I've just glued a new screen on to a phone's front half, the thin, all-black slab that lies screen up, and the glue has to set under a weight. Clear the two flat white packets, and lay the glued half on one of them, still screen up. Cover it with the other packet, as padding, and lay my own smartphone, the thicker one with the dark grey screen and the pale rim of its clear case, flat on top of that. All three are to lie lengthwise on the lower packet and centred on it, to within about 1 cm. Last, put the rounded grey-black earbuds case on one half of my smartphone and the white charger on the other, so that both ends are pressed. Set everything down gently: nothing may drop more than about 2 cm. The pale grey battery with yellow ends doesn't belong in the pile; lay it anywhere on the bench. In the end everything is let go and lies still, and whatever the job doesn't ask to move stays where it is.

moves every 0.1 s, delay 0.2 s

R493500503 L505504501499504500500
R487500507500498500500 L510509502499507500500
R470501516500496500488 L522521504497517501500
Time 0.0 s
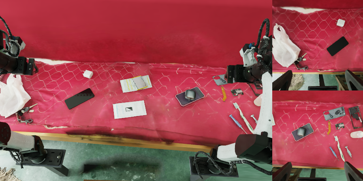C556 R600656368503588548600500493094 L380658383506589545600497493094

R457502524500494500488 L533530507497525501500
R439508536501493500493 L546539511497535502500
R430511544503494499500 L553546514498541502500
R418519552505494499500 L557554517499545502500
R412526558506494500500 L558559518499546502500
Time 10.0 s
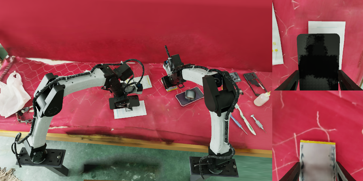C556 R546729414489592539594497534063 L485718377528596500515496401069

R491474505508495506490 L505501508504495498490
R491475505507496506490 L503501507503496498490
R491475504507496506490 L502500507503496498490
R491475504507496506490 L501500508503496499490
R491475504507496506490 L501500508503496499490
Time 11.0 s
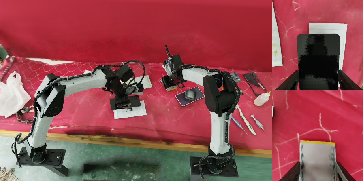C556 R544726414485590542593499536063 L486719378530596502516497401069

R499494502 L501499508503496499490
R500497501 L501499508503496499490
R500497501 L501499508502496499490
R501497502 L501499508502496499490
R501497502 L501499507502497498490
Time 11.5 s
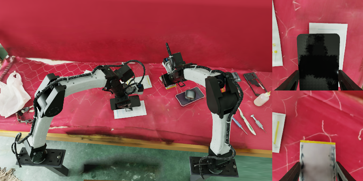C556 R543724415483589543593500538063 L486719378529596502517497401069

R501497502 L502499507503497498490
R501497502 L502499507503497498490
R501497502 L501499507502497498490
R501497502 L501499507502497499490
R501497502 L502498508502497498490
R501497502 L501498508502497498490
R500497501 L501498507502497499490
R500497501 L501499507502497499490
R500498501 L502498508502497498490
R500498500 L502498507502497498490
L502498508503497498490
L502498508503497498490
R501500501 L504502504503497499490
R500502502 L507506501503498499490
R499506504 L512513496503500499490
R499510505500501499490 L516520492503501499490
R499516505 L514525495
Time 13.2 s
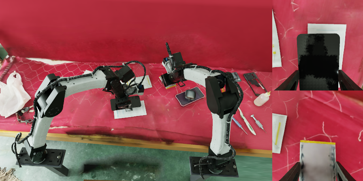C556 R543723416482588544593500538063 L488719376530596502515498401069

R500522504 L511526499503499500490
R501526504 L506518506503497499490
R502531501497501498490 L504511510504496498490
R503533499495501498490 L503505511504495498490
R504532497495501497490 L502503511503495498490
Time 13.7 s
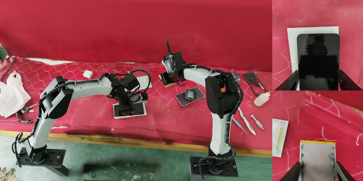C556 R542723418481586547593499538063 L491727371528596501511498401069

R503528497495501497520 L501503510503496499520
R503525497496501498520 L501503509503496499520
R504525497495501498515 L501503509503496499515
R504525496495501497500 L500503508502496499500
R503526495494501497500 L500503508502496499500
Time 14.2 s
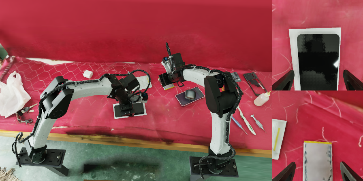C556 R542724418481586548593499538081 L492727372529596502511499401087

R503526495494501497500 L500503508502496499500
R504525495494501497500 L500503508502496499500
R504524495494501497500 L500502508502496499500
R504507495494501497500 L499489508502496499500
R504490495494501497500 L499475508502496499500
R507468493494503497500 L500457511502496498500
R509446492495505497500 L501440515502496496500
R529447471493518497500 L502442534499494485500
R549457451490530497500 L500452550496492475500
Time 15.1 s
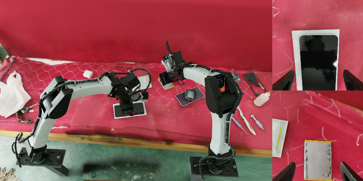C556 R542718418482587545593499538081 L493721373530595502511499401087

R571484429484544496500 L497468571493490465500
R585508418479552496500 L502474584494489456500
R581526428479549495505 L509484572497491458507
R570530441482543496505 L514493555498495463507
R546528464487529496500 L514503533499498474500
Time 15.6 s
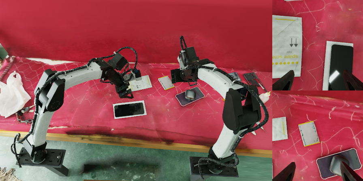C556 R561704397497591541600504498083 L489713398559580502524485404091

R531526479491518495500 L511508518499500483500
R521521489494511495500 L504505512500500489500
R517519492495507495500 L501502513501500492500
R515515496496506495500 L498501513501499493500
R513511498497505495500 L497502512501498495500
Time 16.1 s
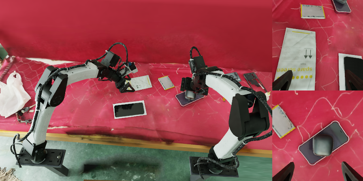C556 R570710388504594533597503478085 L493716403573569501521479405094

R512510498497505495500 L497502510501498496500
R512511497497505495500 L498502509500498496500
R512511496496505495500 L498501509500498496500
R512511495496505495500 L497501509500498496500
R512510495496505495500 L497502509500498497500
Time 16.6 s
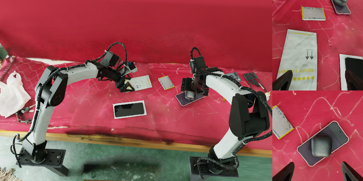C556 R570711389504594534597504478085 L493716404574567501521479404094

R512511495496505495500 L497502508500498497500
R512510495496505495500 L497502508500498497500
R512510495496505495500 L497502509500498497500
R512510496496505495500 L497502509500498497500
R512510496496505495500 L497502508500498497500
R512510495496505495500 L497502508500498497500
R512510495496505495500 L497502509500498497500
R512510495496505495500 L497502509500498497500
R512510496496505495500 L497502509500498497500
R512510496496505495500 L497502508500498497500
R511510495496504495500 L497502509500498497500
R510510495496504496500 L497502507500498497500
R509510495496504496500 L498501506
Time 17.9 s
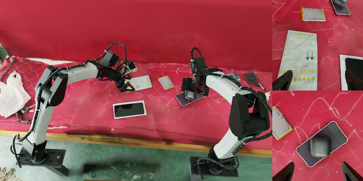C556 R571711389506594534597503476085 L493716405574567501521479404094

R509510495496504496500 L498501505
R508510496496503496500 L498500506
R508510495496503496500 L498500506
R508510495496503496500 L498500506
R508510495496503496500 L498500506
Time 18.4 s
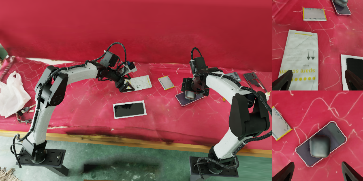C556 R571711389506594534597502476085 L493716405575566502521479404094

R508509496496503496500 L498500506
R508509496496503496500 L498500505
R507509496496503497500 L498500505
R506509496496502497500 L498501505
R506509496496502497500 L498500504
R506509496496502497500 L499500504
R506509495496502498500 L499501503
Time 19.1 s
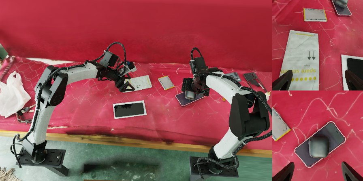C556 R572711389507594534597501475085 L492716406575566502521479405094

R506514498495503497500 L501503509
R506520500495503497500 L504506515
R507529504495504497500 L510510527
R507536508495505497500 L515508538500498498500
R507538508496505497500 L513507536
R507537508497504497500 L508509527
R506530505498503497500 L502510513
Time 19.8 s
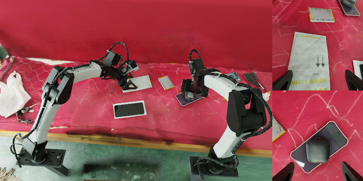C556 R573718391509595531596500473085 L497722415576565503522480405094

R506524504499503498500 L500510506
R505521502499503498500 L499508502
R505520501498503498500 L499506503
R505517499497502498500 L499508503
R505515498497502497500 L499511503
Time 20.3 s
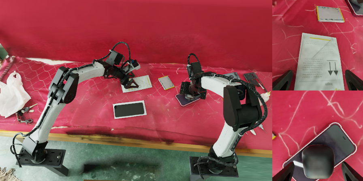C556 R573725392509595531596500472085 L498726418576565503522478405094

R505512497497502497500 L499510501
R505512497497502497500 L499508499
R505512496497502498461 L498506495
R505512496496502498461 L498504491
R505512496496502498478 L497505487498499503500
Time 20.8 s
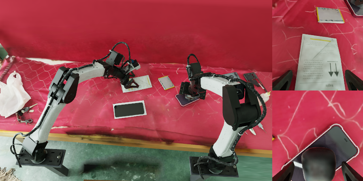C556 R573725393510594532596500472068 L498726418577564503521479405094

R505511496496502498487 L497505484498499504500
R504503496496502498487 L495508483502499506500
R505495496496502498487 L496510482507498508500
R504478495496501498490 L497513483512498510500
R503462495496501498490 L498515486516498511500
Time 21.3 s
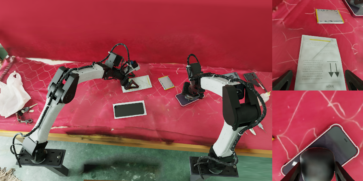C556 R573726393510594532596500471060 L498727417578562507521485403094

R486456483498493498490 L497515490513498510500
R469456469500486499490 L497513491510499509500
R446475446499474499490 L496511491505499507500
R430496428497466498490 L495511491502499507500
R435514428495466497490 L496511490501500507500
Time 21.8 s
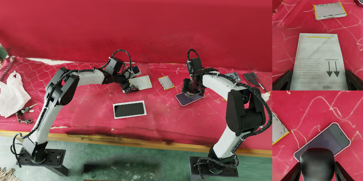C556 R565711388506593536598501481060 L498729415575564518523501403094

R445518439495470498490 L496511490500500507500
R467513466498481499490 L496511490500499507482
R481509485500490501490 L496511490500499507482
R491504497501496502490 L495511491500499507487
R494501500501497502490 L494511492500499507487
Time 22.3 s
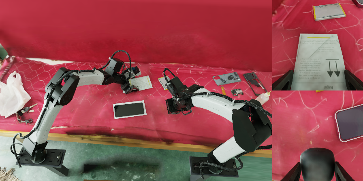C556 R545718366498595531599497516060 L499729415575563518522501403090

R495500500 L494502492500499507487
R496500499 L495492492500499507490
R496500499 L494474491500499507490
R497500498 L494455490500499507490
R497500498 L487446477501499506490
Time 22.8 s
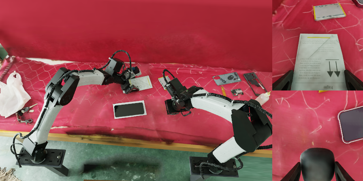C556 R545718366496595532599498516060 L499729414575564518523501403090

R497500498 L482442466502500503490
R497500498 L474449448503500499490
R497500498 L468462436502500498490
R497500498 L472476440503499497490
R498500498 L481481452505499495490
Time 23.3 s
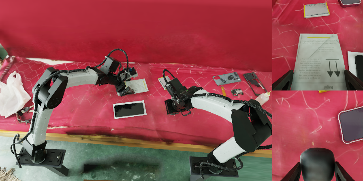C556 R545718366496595532599498517060 L488719397570571512521496402090

R498500498 L496481476507498493490
L506481492508497493490
L512480504509496493490
L512482505508497494490
L509483505507497495490
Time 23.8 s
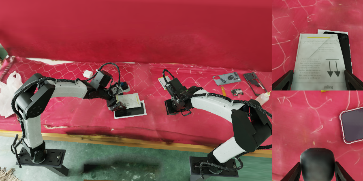C556 R544718366495595532598499518060 L483722381570571510520494402090

L507483506506497496490
L505485506506497496490
L504485505506497497490
L503486505505497497490
L504485505505498497490
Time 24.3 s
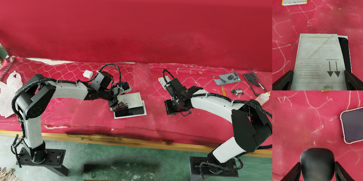C556 R544718366495595532598499518060 L484721381571569512521495402090

L504484505505498497490
L504484505505498497490
L504484505505498497490
L504484505505498497490
L504484505505498497490
L503485505505498497490
L503486504504498497490
L502488503503499498490
L501492502
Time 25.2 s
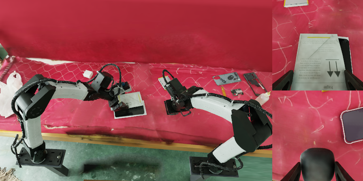C556 R544718366495595532598499518060 L485720382572568514522498402090

L500493501
L500493501
L500493501
L500493501
L500493501
L500494501
L500496500
hold
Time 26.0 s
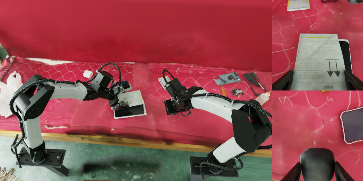C556 R544718366495595532598499518060 L485718382572567516522499403090

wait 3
R501504500 L501502496
R501507500 L503504492500502500490
R501514500 L506508484500503501490
R499519502501499500490 L509510478500504501490
R498522504 L510511476500505501490
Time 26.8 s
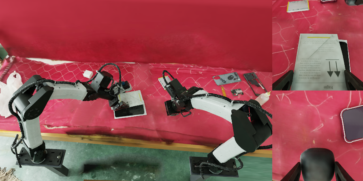C556 R545720365496595531598498518060 L485719380572568515521499402090

R496524506 L510511477501505501490
R496523507 L507512485501503500490
R496522507 L505514491
R496517507 L503514498
R496514507 L502514501
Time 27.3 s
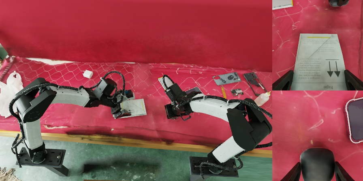C556 R545727364496595531598499518060 L489722371572569510514500401090

R496510506 L501513502
R497509505 L500515501
R498508503499499499520 L499516500
R499508503499499499520 L499516500498500503490
R499509503499499499516 L498517499498500503490
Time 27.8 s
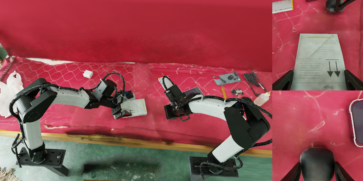C556 R545728365495594532598499518063 L489721371573567512514501401090

R499509503 L498517499498500503490
R499509503 L498517499498500503490
R499509502 L498517499498500503490
R499508502 L498517499498500503490
R499506502 L499516499498500503490
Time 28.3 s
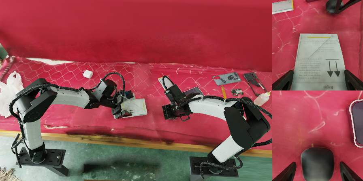C556 R545728365495594532598499519078 L489722371573567512515501401090

R499490502 L499512499498500502514
R499477502 L500505500499500501505
R500455503500500499500
R500436505501502500500 L500501500
R510443509501513500500 L500487500
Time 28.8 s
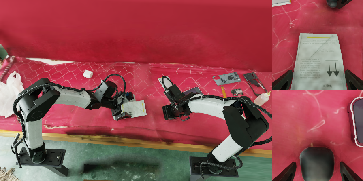C556 R545726365496595531598498519078 L489725371572569511515500401094

R522462509499524499500 L500473500
R539484512495541497500 L498450502
R551492520495554496500 L498425505
R557492530497565496515 L486419518502504501500
R560493533498571495515 L471431526502508505500
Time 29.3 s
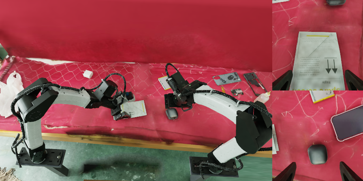C556 R548709371500595532600503492078 L489719371570570510515499401094

R560498530498571495509 L444455541500514514500
R558504526498568495500 L425472547499519520500
R551513517498557494500 L413486551499525524477
R544519511498547494500 L406504548497529527477
R533519504498531494500 L404517540496531528487
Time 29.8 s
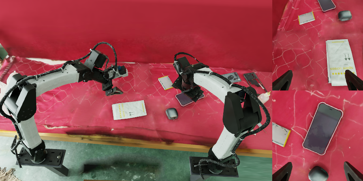C556 R566710385522595521563502423093 L473693397565575514507513401083

R526517502499520494500 L405517534495532527500
R521513502499511494500 L415520524496530524500
R519513502499507494500 L424523518497527521500
R517514501499505494500 L440537500494521517500
R516513499498504494500 L455547492492517513500
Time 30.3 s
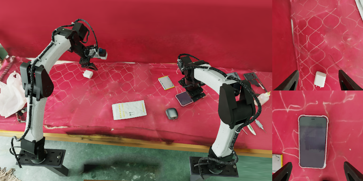C556 R572715387526596514543502410093 L442697427544590509477520405070

R515510499498504494500 L469541484491512508500
R514508499498504494500 L479533486492508505500
R514508499498504493500 L485524490494505502500
R514508498497504493500 L487516494496503501500
R514508498497504493500 L489511494496502500500
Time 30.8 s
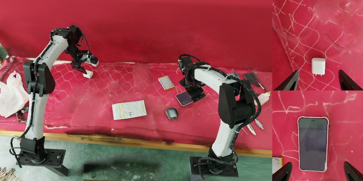C556 R572716387526596515543503410093 L431710426534594500463513408070

R514507498497503494500 L490507494496501500500
R514506498498503494500 L492504493496501500500
R514506498498503494500 L493504491495501500500
R514506498498503494500 L493504491495501500500
R514506498498503494500 L492504490494501500500
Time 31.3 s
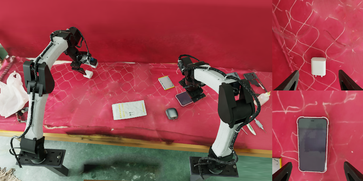C556 R572717387526596514542502409093 L430712427534594501462515409070

R514506498498503494500 L492504490494500500500
R512506498498503494500 L492504490494500500500
R510506498498503495500 L493503490494500500500
R510506498497503495500 L493504490494500500500
R509506497497502496500 L492504490494500500500
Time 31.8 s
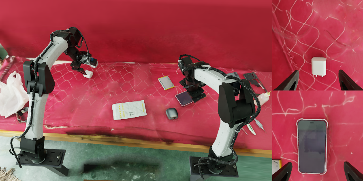C556 R573717387527595514542502409093 L430712428534594501462515409070

R509505498498502496500 L493504490494500500500
R509504498498502496500 L493504490494500500500
R509504498498502496500 L492504490494500500500
R509504498498502496500 L492504490494500500500
R509504498498502496500 L493504490494500500500
R509504498498502496500 L493504490494500500500
R508503498498502496500 L492504490494500500500
